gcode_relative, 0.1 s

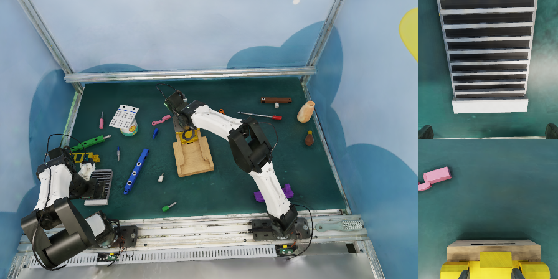R 429 28 84, 49 9 -87, 18 -98 0, 33. L 141 378 62, 4 0 -100, -1 -100 0, 91. Camera -196 -40 946, 54 -3 -84, -5 -100 0

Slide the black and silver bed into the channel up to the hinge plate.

T1 G91 G1 X0.0 Y0.0 Z0.0 A0.0 B0.0 C0.0 S31.6
T2 G91 G1 X-0.3 Y-0.3 Z0.1 A0.1 B0.1 C0.0 S90.6
